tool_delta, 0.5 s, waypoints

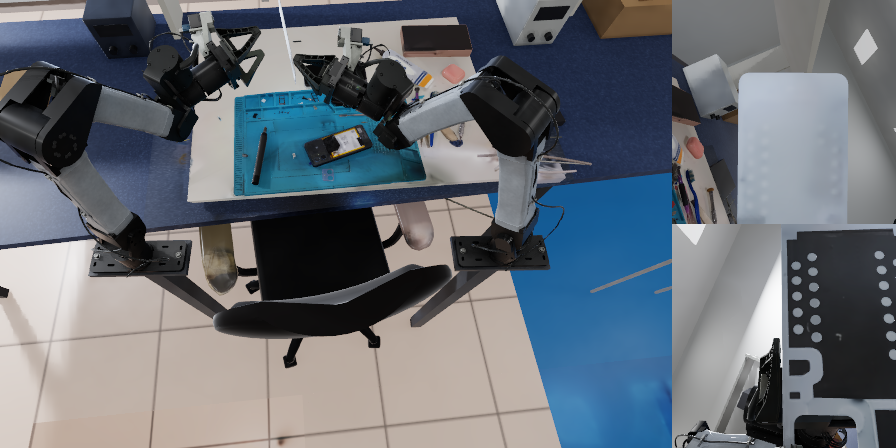R -66 554 594, -88 -26 39, -11 92 38, 4. L -155 563 648, 79 -17 58, 9 -92 -39, 92. Camera 815, 1 91 40, 100 -1 0

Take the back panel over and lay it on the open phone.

R499502498500502501496 L501500499500501501500
